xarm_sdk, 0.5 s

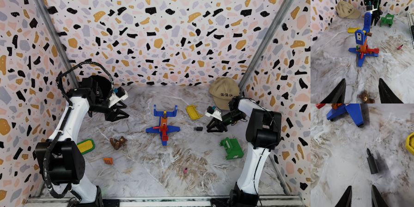R 374 -263 55, -6 70 -71, 92 -23 -31, 29. L 345 185 251, 21 -81 -55, -96 -28 3, 52. Camera -139 70 867, 65 -3 -76, -2 -100 3
right.set_servo_cartesian([373.6, -262.8, 55.5, -156.2, -39.4, 60.3])
right.set_gripper_position(265)
left.set_servo_cartesian([344.6, 184.9, 251.1, 176.8, -56.3, -71.4])
left.set_gripper_position(475)

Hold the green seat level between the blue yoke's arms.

right.set_servo_cartesian([342.8, -278.0, 92.3, -156.6, -17.4, 45.4])
right.set_gripper_position(261)
left.set_servo_cartesian([344.4, 185.2, 251.1, 176.9, -56.3, -71.5])
left.set_gripper_position(479)
